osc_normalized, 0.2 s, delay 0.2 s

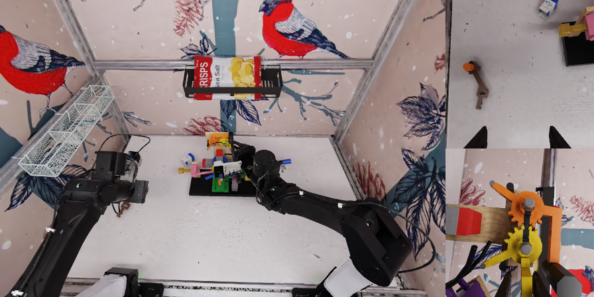R 409 -16 272, 87 49 -3, 0 7 100, 19. L 261 301 212, 57 3 -82, -7 -99 -8, 57. Camera -120 -6 802, 70 4 -72, 3 -100 -2

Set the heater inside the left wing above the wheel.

[-0.034, -0.092, 0.004, 0.038, 0.079, -0.017, 0.29, 0.179, 0.174, -0.136, 0.246, 0.245, -0.249, -0.03]
